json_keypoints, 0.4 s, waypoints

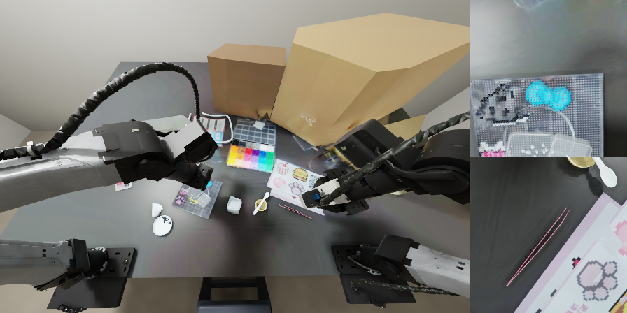R 149 -227 140, 0 29 -96, 97 25 7, 40. L 227 109 117, 26 -11 -96, -37 -93 0, 64. Camera 51 3 541, 50 -1 -87, -1 -100 1
{"right": {"points": [148.9, -262.0, 255.0, 119.5, -234.9, 138.0, 177.7, -220.0, 142.3]}, "left": {"points": [195.7, 122.1, 231.7, 211.7, 70.4, 116.8, 242.6, 148.1, 116.5]}}

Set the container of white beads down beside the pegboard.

{"right": {"points": [148.9, -262.1, 255.2, 119.4, -234.9, 138.1, 177.7, -220.0, 142.4]}, "left": {"points": [203.1, 140.8, 239.9, 225.6, 86.2, 127.3, 256.1, 164.5, 126.7]}}
